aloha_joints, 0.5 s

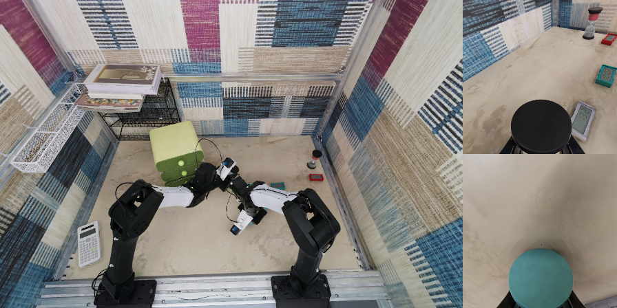R joints 34 101 58 -45 9 -100, 262 -161 23, 11 -12 -99, 72 70 -1, 35. L joints -39 122 69 33 8 11, 437 -77 102, 63 -68 -36, -76 -64 -12, 34. Camera -109 -60 904, 63 -2 -78, -3 -100 0
[-0.676, 2.135, 1.204, 0.569, 0.132, 0.199, 0.37, 0.601, 1.765, 1.010, -0.782, 0.163, -1.745, 0.37]

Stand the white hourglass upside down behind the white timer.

[-0.765, 2.614, 1.636, 0.976, -0.063, 0.014, 0.00, 0.601, 1.765, 1.010, -0.782, 0.163, -1.745, 0.00]
